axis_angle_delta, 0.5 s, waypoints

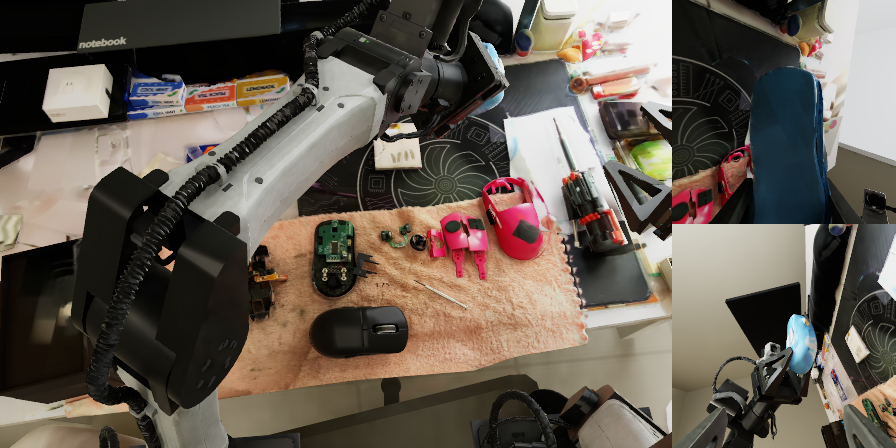R 285 -281 201, 85 52 -12, -20 10 -97, 80. L 389 -149 168, 33 -65 -69, 13 -69 71, 48. Camera 5 12 692, 41 4 -91, -7 -100 -7

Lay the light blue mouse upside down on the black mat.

right position: -0.6 0.4 -1.5; rotation: 0.74 0.67 0.01 3.6; gripper: 8.0
left position: 0.9 0.8 -4.8; rotation: 0.99 -0.16 -0.05 29.0; gripper: 4.4
